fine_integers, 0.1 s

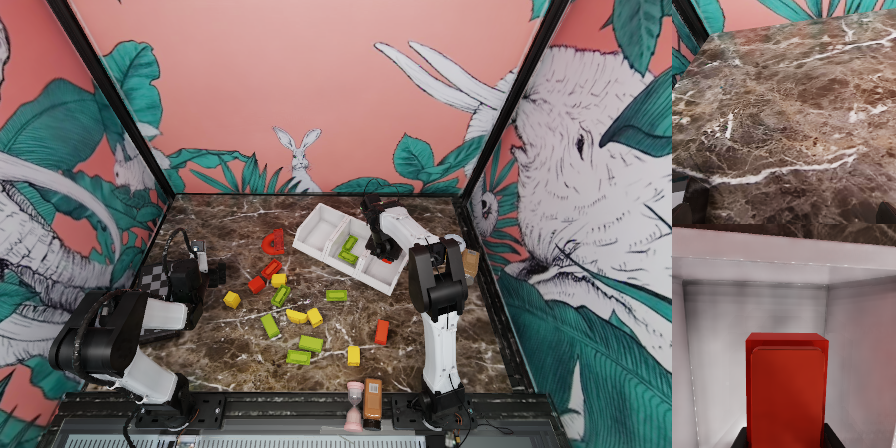R 413 -231 72, 11 -25 -96, -49 -86 17, 31. L 386 336 81, 88 21 -42, 14 -97 -20, 91. Camera -118 -61 887, 63 -1 -77, 0 -100 1
41297,-23132,7223,28228,-7155,2502,3060,38589,33643,8140,-24540,-104,-15352,9140

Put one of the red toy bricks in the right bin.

41291,-23775,7096,27996,-7141,2466,0,38584,33650,8140,-24538,-105,-15351,9140
